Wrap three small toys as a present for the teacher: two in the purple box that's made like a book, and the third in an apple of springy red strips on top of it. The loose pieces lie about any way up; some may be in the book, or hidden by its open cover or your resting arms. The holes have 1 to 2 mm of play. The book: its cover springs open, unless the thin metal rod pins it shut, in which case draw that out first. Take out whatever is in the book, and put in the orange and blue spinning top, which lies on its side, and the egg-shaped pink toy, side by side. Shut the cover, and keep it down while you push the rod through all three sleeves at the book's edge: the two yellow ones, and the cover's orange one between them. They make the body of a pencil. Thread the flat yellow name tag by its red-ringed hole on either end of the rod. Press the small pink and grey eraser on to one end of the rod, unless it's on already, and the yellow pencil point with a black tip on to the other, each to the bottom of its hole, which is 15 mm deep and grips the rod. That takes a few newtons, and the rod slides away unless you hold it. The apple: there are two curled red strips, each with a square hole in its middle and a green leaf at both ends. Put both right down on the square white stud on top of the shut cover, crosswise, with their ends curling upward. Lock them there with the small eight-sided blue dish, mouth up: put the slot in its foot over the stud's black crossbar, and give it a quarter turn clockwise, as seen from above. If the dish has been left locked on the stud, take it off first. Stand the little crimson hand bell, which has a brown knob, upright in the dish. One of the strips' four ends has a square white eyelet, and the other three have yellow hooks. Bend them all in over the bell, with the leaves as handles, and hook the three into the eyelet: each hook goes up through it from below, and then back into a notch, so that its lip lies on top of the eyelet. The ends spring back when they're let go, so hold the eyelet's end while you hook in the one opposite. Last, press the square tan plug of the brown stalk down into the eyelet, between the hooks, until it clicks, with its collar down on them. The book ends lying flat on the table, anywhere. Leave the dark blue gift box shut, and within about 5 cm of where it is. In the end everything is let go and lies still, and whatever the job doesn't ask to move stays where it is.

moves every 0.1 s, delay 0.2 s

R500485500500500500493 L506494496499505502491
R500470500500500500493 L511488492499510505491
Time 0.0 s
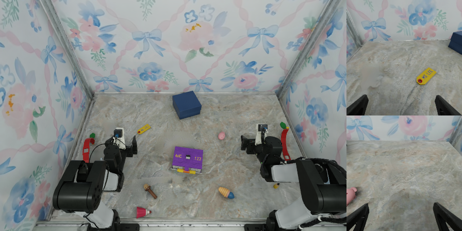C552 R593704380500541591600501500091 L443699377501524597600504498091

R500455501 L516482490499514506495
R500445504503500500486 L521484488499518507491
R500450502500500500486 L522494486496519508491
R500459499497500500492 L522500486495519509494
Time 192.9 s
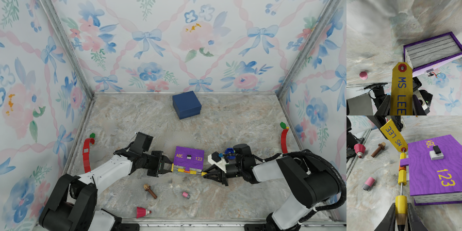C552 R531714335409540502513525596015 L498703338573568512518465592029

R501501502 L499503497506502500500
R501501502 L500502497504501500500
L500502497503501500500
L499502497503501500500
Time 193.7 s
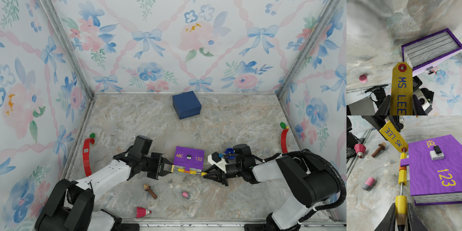C552 R531714335408540502513525596015 L498703338573566516518459589029

L499502498
L499501499
L499501499
L499501499
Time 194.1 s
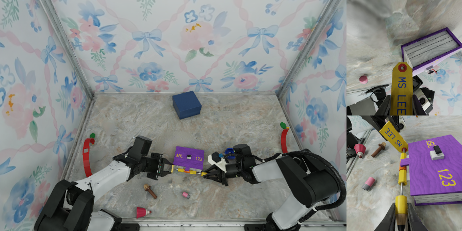C552 R531714335408540502513525596015 L498703338574566516519457588029

L499501499
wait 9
R498500500
R496500500
R494500500
R494499501
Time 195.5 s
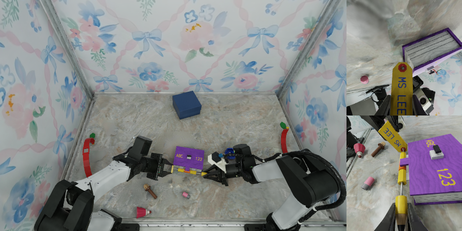C552 R531714336409541502514525596015 L498703337573566515519458589029

R494499501 L503500499
R496499500 L506500499
R496499500 L508500499
R497499500 L509500499
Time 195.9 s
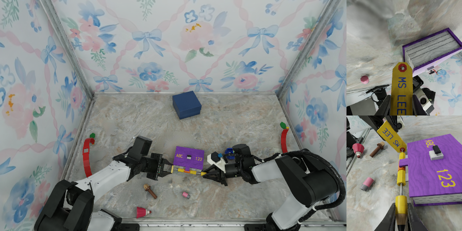C552 R531714336409541503514525596015 L498703337573566515520458589029

R497499500 L510499500
R498499500 L510499500
R498499500 L508500500
L506500501
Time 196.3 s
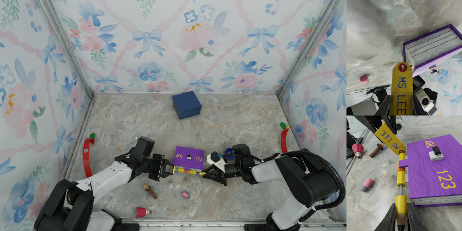C552 R530714336409541503515525596015 L500703336573567516520457588029

L505500501
L504500501
L504500501
L504500501
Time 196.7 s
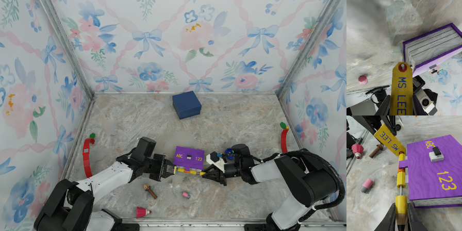C552 R530714336409541503515525596015 L500703336573567516520458588029

L504500501
L503500501
L502499501
hold
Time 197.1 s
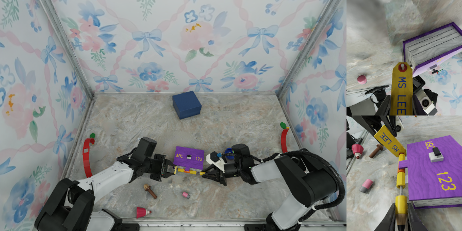C552 R530714336409541503515525596015 L501704336573567516519458589029

hold
hold
L500499500500500499519
L500499500500501499519
